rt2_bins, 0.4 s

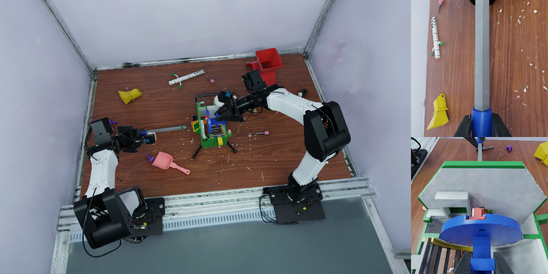R 295 -35 152, -4 86 -50, 100 5 0, 19. L 269 275 116, 62 -45 -64, -73 -3 -69, 18. Camera -199 45 936, 46 -2 -89, -9 -100 -2

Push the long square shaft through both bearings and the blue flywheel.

0 128 128 128 128 128 128 255 128 119 128 128 129 128 255
